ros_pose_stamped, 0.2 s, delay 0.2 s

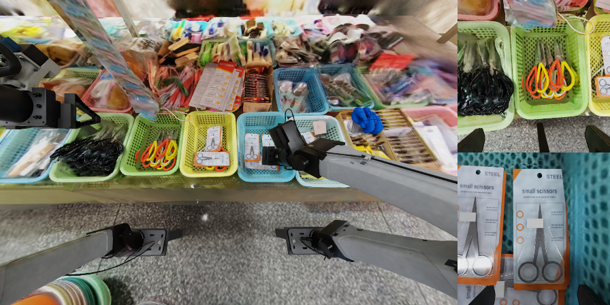R 296 -191 80, 47 -1 -88, -3 -100 -1, 73. L 277 353 328, 47 -2 -88, -2 -100 2, 92. Camera 54 -11 575, 46 0 -89, -1 -100 -1
right_pose: {position: {x: 0.2958, y: -0.1911, z: 0.0796}, orientation: {x: -0.970, y: 0.017, z: -0.241, w: 0.000}}
right_gripper: {position: 0.0735}
left_pose: {position: {x: 0.2768, y: 0.3525, z: 0.3284}, orientation: {x: 0.971, y: -0.007, z: 0.240, w: 0.010}}
left_gripper: {position: 0.0922}

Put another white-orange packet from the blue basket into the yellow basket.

right_pose: {position: {x: 0.3003, y: -0.1986, z: 0.0633}, orientation: {x: -0.971, y: 0.020, z: -0.236, w: 0.008}}
right_gripper: {position: 0.0723}
left_pose: {position: {x: 0.2769, y: 0.3525, z: 0.3287}, orientation: {x: 0.971, y: -0.007, z: 0.241, w: 0.010}}
